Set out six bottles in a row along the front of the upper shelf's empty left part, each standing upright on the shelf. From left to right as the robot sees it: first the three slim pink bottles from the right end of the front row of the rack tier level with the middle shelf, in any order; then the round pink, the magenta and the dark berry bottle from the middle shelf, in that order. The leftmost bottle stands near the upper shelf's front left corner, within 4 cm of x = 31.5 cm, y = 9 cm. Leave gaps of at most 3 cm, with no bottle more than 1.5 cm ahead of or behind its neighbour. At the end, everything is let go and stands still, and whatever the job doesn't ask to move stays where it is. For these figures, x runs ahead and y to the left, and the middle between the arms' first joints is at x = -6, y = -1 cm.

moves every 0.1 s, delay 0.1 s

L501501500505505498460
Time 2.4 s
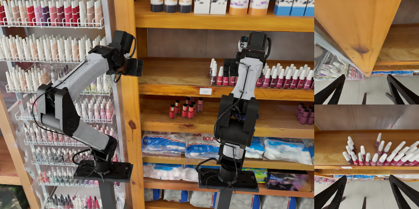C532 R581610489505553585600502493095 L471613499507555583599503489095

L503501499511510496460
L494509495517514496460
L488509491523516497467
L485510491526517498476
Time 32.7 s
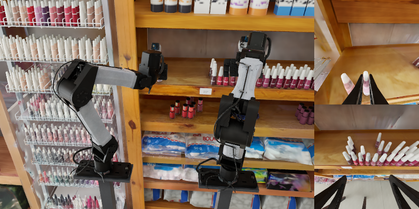C532 R581610489505553585600502493095 L504618520519518597598499481015

hold
hold
hold
L500500500500500500518
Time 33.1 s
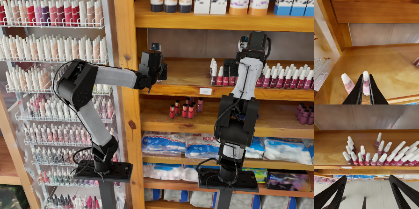C532 R581610489505553585600502493095 L503618520519517597598500481015

L500499500500500500518
L500500500500500500514
hold
hold
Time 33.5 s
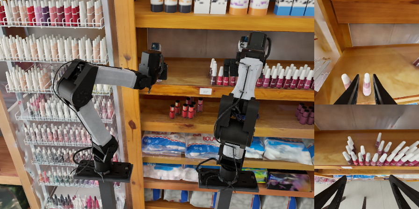C532 R581610489505553585600502493095 L503617520519517597598500481032

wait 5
L496503490499499501500
L493505480498497502500
L489505467498498502500
L486502458
L486502468
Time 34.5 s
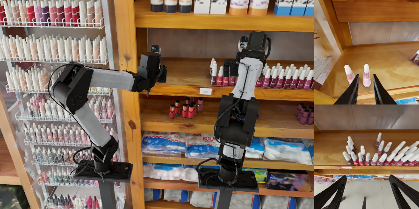C532 R581610489505553585600502493095 L502618512520518596598501479032

L481508473498499501493
L478517476497500502493
L471526476496501503493
L468526479497502502500
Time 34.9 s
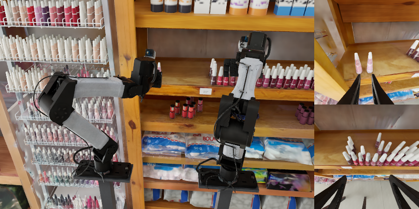C532 R581610489505553585600502493095 L495620503520518596598502479025

L469525483497502502500
L469528485497503503500
L472529484496504503500
L473530483496505503500
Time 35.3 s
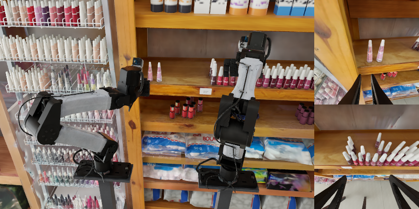C532 R581610489505553585600502493095 L483627498520518596598501480024

L473529483496505503500
L471529484497505503500
L474528486497506503500
L473527489498507503500
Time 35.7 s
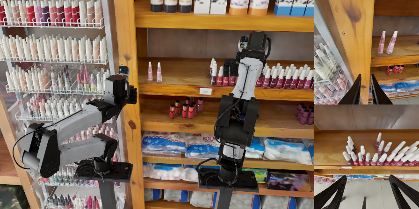C532 R581610489505553585600502493095 L471632494518516597598500482024

L474524492500508502500
L482520494501509502500
L488519496501512503500
L490517499502515503500
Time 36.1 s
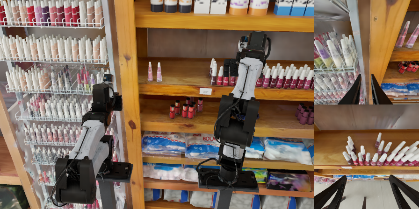C532 R581610489505553585600502493095 L456639493512515598599502488024

L487512501504513503500
L487511504505513503500
L492509507505514504500
L486509509505511504500
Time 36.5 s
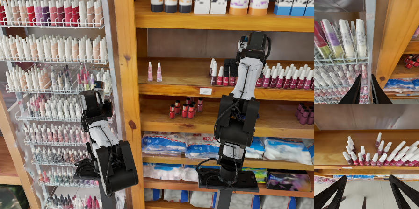C532 R581610489505553585600502493095 L445647494513518598599501487024

L490501507507509505500
L488498508509508506500
L486496508510507507500
L483499509508505507500
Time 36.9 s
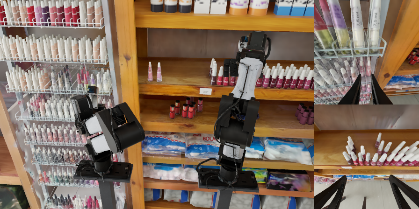C532 R581610489505553585600502493095 L439654497516520597599499483024

L484499507507504506500
L491491506508504508500
L493490505508504507500
L495493504506503505500
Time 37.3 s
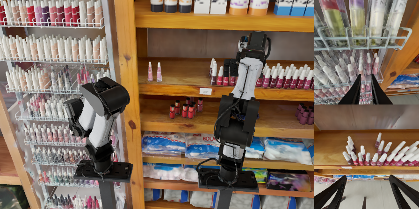C532 R581610489505553585600502493095 L433659498517520597599499483024

L494497504503502502500
L495498504502502502500
L495497504502502502500
L494498504
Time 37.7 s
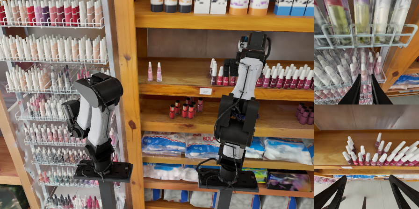C532 R581610489505553585600502493095 L431660499517519597599499483024

L493498504502501501500
L495497504
L497495504502502501500
L498493504502502501500
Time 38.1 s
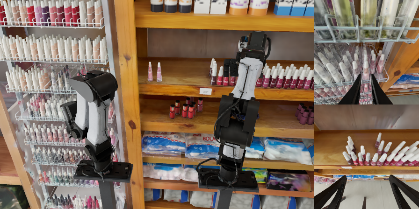C532 R581610489505553585600502493095 L429662499516520597599498484024

L499493504502502501500
L499494503
L500495503
L500496502
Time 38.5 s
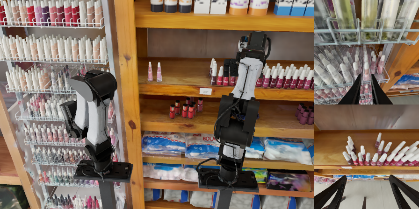C532 R581610489505553585600502493095 L429661499517519597599499483024

L500498501
hold
hold
hold
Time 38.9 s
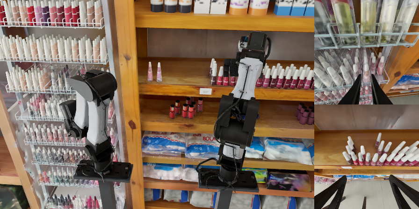C532 R581610489505553585600502493095 L429660500518518597598500482023

hold
L498499506502499501500
L498498512503498502500
L499500515502497502500
L499498515502497502500
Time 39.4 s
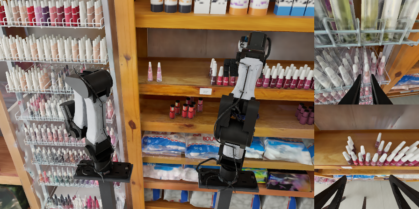C532 R581610489505553585600502493095 L430662501519518597598500481023

L496498513502496502500
L495499509501496501500
L497501507500497500500
L499502506
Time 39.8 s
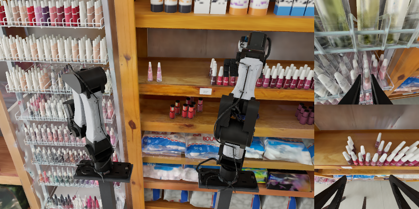C532 R581610489505553585600502493095 L430662505518517597598502481023

L501505507499499498500
L502506507
L501503505
L499500503
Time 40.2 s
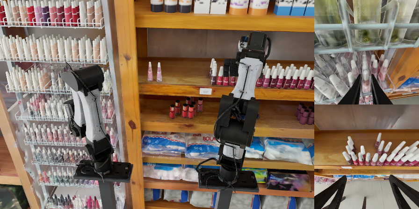C532 R581610489505553585600502493095 L431663507520518596598501480023

L498499502
L498500501
L498501501
hold
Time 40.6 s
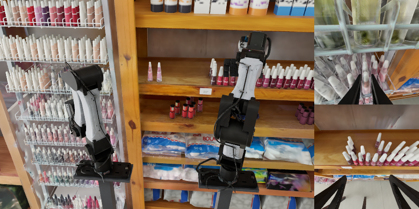C532 R581610489505553585600502493095 L431663507519517597598501480023

hold
hold
hold
hold
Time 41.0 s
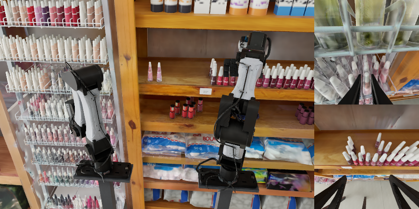C532 R581610489505553585600502493095 L430663507518517597598501482023

L501501499
hold
L501501499499501500493
L501501499499501500493
L501501499499501500488
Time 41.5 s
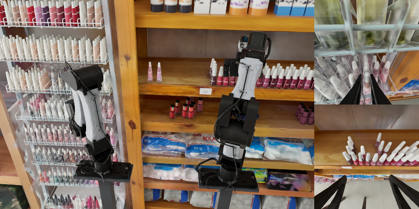C532 R581610489505553585600502493095 L430663507517517597598500482019

L501500499500501500489
L501500499500501500490
L501500499500500500494
L502500500500501500494
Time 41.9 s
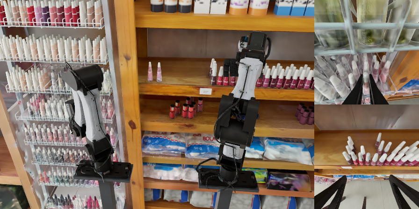C532 R581610489505553585600502493095 L430663507517518597598500482015

L502500499500501500494
hold
hold
hold
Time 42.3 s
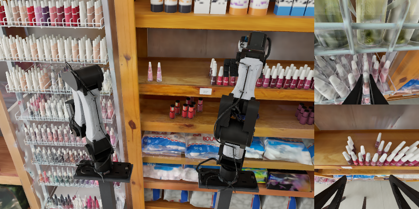C532 R581610489505553585600502493095 L430663507518518597598500482015

hold
hold
L501498499497500498490
L502495498494500496490
L502485498495500496490
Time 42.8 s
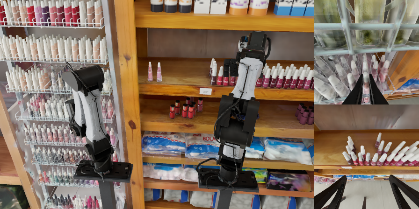C532 R581610489505553585600502493095 L431662507518519597598500482015

L502480499496501497490
L503488494496502496490
L503494490496504496490
L500501479496503496490
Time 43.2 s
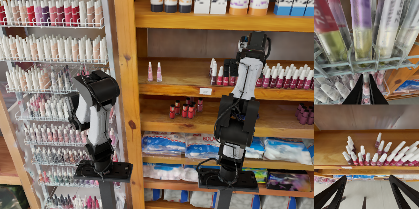C532 R581610489505553585600502493095 L432655506519518596598500480015

L496501470498502497490
L499498470498499496490
L506500474496498494490
L521494483494497493490
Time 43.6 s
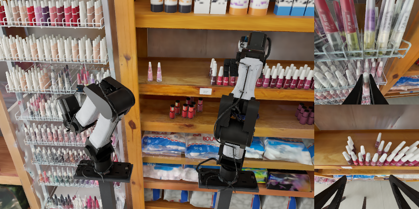C532 R581610489505553585600502493095 L429652496516518597599500484015

L530489489493497492490
L541482492493497492490
L544480493491496491490
L543472495492494492490
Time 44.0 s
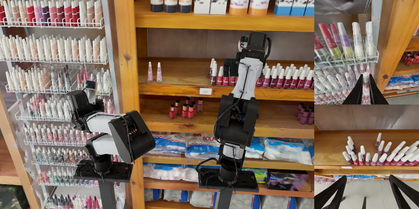C532 R581610489505553585600502493095 L442644493520516597598503479015

L539466496494491494490
L525469499495487495490
L510473502497483496490
L497473506500480497490
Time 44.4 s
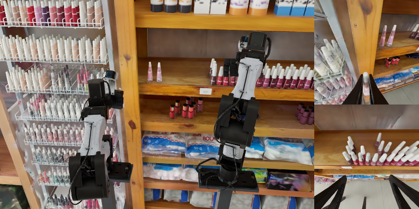C532 R581610489505553585600502493095 L464633490533518593594500467015

L497470508502481497490
L512461510504483497490
L525451511505484496490
L527450513506485495490
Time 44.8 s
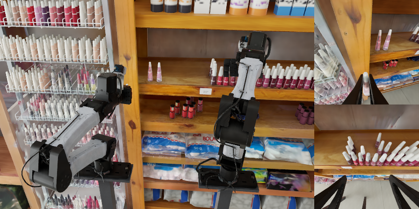C532 R581610489505553585600502493095 L477628490531523592595501468015

L518450516507482494490
L511453517508481493490
L505460513507484492490
L512461511507488492490
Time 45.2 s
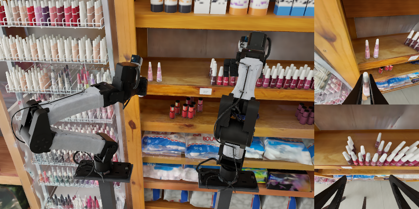C532 R581610489505553585600502493095 L486620493525523594596504473015

L517462511506490492490
L527460511505492492490
L522466509504494492490
L520467510504494492490
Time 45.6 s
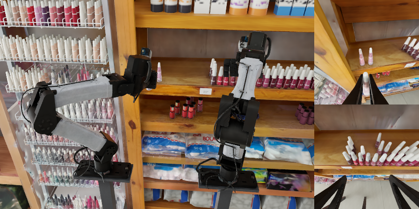C532 R581610489505553585600502493095 L495614495522522595597505476015

L522467511504495493490
L522466511505495493490
L525470517505497493490
L524473523504497493490
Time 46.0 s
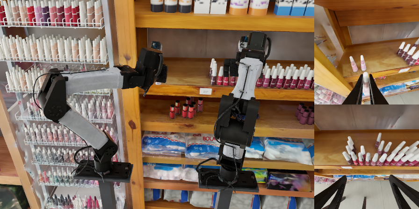C532 R581610489505553585600502493095 L504610498523522595597505476015

L518475520504497493490
L516478527504498493490
L514482533505498493490
L512482529505498494490
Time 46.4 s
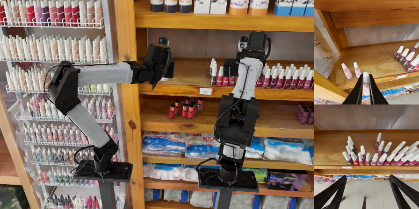C532 R581610489505553585600502493095 L510608504522521595597503477015

L512487532505499494490
L510489532505499494490
L508486529505499493490
L506494522505498494490
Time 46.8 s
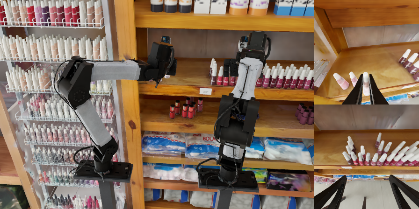C532 R581610489505553585600502493095 L513610514521522595598503478015

L505497514506499494490
L503501512506498494490
L501504510504498496490
L501506508503497497490
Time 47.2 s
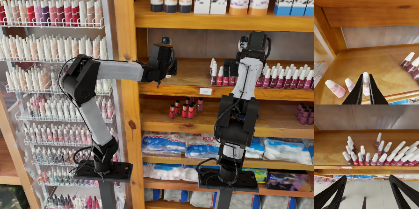C532 R581610489505553585600502493095 L514613518521520596598501478015

L501504506503498497490
L500504505503498498490
L499506505502497498490
L500505505502497499490
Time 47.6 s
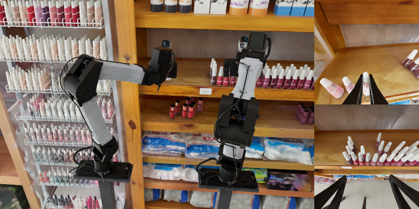C532 R581610489505553585600502493095 L514615518521519596598501478015

L499505505502497498490
L499506504502497498490
L499503504502497498490
L499500504502497498490
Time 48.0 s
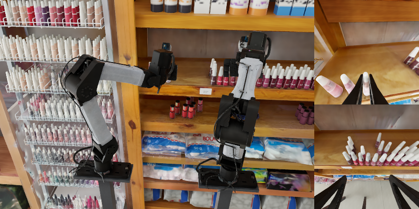C532 R581610489505553585600502493095 L514617518521519596598501478015

L499500505501497499490
L499500504501497499490
L499500504501497499490
L499500504501497499490
L499500504501497499490
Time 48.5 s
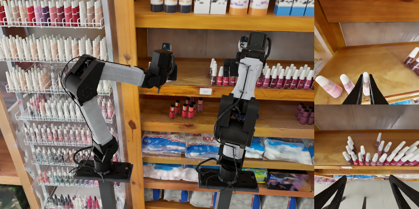C532 R581610489505553585600502493095 L514617518521519596598501478015

L498500503
L498500502
hold
hold
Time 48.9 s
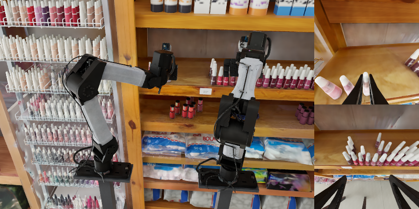C532 R581610489505553585600502493095 L514617519519518596598500480015

hold
hold
L500500500500500500518
L500500500500500500518
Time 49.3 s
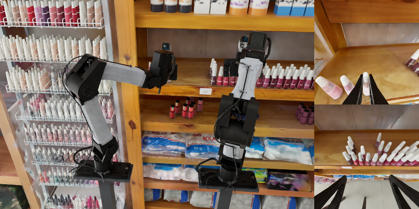C532 R581610489505553585600502493095 L514617519519518597598500481016

L500500500500500500515
hold
hold
hold
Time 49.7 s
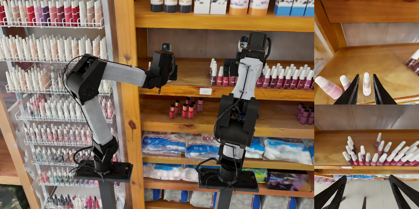C532 R581610489505553585600502493095 L514618519519518597598501481032

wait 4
R498501502503496499460 L497501490499499500500
R496502504506493498460 L493503481498498501500
R494503506509490497475 L489503467
R492501507511488496500 L486503457498500501500
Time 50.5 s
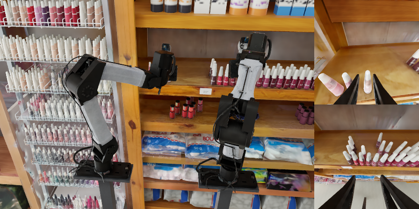C532 R581612489503552586600502495055 L513618517518519597598501482032

R493496507510489496500 L487503466
R493508505512487497500 L483504475497500502500
R494522504514484497500 L480506480496500503500
R494529502513484497500 L481508480496502504500
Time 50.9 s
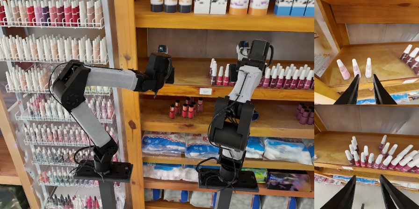C532 R580616490496545589600501504053 L509616507519519596598500481032

R491527503514482497500 L474504481496502503500
R491522505517480497500 L468502484495502503500
R490521503517480497500 L467503486495502503500
R491524502517480498500 L465503487494502503500
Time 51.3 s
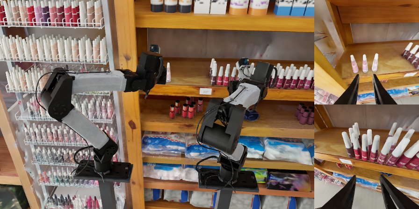C532 R581632490483536592598502517053 L498612501518520596598500482032

R490524503517479498500 L467506486493503504500
R490525502517480498500 L469508487493504504500
R491527502516480498500 L476506489494504503500
R492526502516481498500 L483505491496504503500
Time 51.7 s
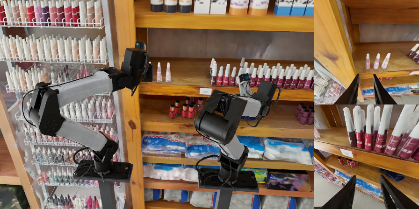C532 R580643490470527591595504530053 L487611499516523596599499484032

R492523502517482497500 L488503492497504502500
R489524504516481497500 L494502494498504502500
R487525505516480497500 L500502496498504502500
R487520505516481497500 L504502497499504502500
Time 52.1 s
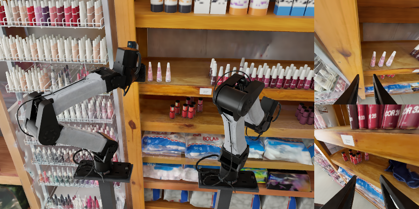C532 R578658492454518587589507546053 L481611497516525595599499484032

R484520507514480497500 L504500498499504501500
R479519508514479497500 L504499498500503501500
R481515509512481498500 L504499498500503501500
R483514511510483498500 L503498499
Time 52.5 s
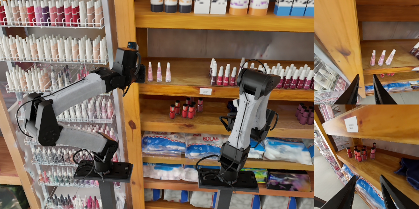C532 R575668494441511580581507559053 L481611497517526595598499483032

R484510511508486498500 L502497499
R484509511506487499500 L501497499
R484511508503489501500 L501497499
R488508504502492502500 L500498500
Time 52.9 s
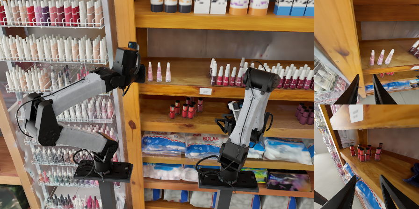C532 R571672498431508572573501569053 L482611497518526595598500481032

R489507503500494502500
R490506502499496502500
R489506502499496502500
R490508502498497503500
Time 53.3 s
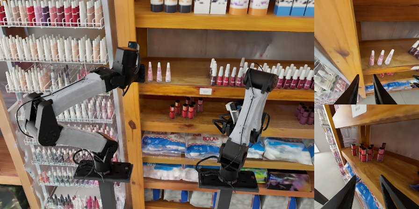C532 R568674500428507569569499572053 L482611497518526595598500481032

R491509503497498503500
R492508504498499503500
R493506504
R496505503
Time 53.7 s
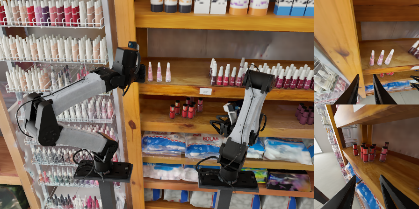C532 R566677500426506567567501574053 L482611497518526595598500481032

R498502502
R499502501
R498503500
R498504500497500501500
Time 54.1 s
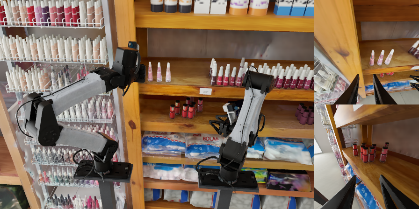C532 R565676501426505567567501574053 L482611497518526595598500481032

R498504500497500501500
R499504499497500501500
R499502500
hold
